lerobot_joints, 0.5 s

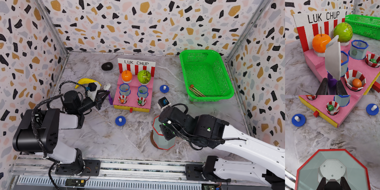R joints 66 65 63 -60 20 28, 160 -85 206, 50 27 -82, 53 -85 4, 20. L joints 4 91 19 58 49 11, 347 203 127, 70 -70 -14, -71 -71 1, 12. Camera -102 14 843, 53 0 -85, 4 -100 2
{"right_j1.pos": 65.8, "right_j2.pos": 64.6, "right_j3.pos": 63.2, "right_j4.pos": -59.5, "right_j5.pos": 19.5, "right_j6.pos": 27.7, "right_grip.pos": 21, "left_j1.pos": 3.7, "left_j2.pos": 91.1, "left_j3.pos": 19.2, "left_j4.pos": 58.4, "left_j5.pos": 48.8, "left_j6.pos": 10.7, "left_grip.pos": 12}

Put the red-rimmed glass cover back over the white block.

{"right_j1.pos": 66.5, "right_j2.pos": 65.0, "right_j3.pos": 62.9, "right_j4.pos": -55.4, "right_j5.pos": 24.1, "right_j6.pos": 28.8, "right_grip.pos": 14, "left_j1.pos": 3.7, "left_j2.pos": 91.1, "left_j3.pos": 19.2, "left_j4.pos": 58.3, "left_j5.pos": 48.8, "left_j6.pos": 10.7, "left_grip.pos": 5}
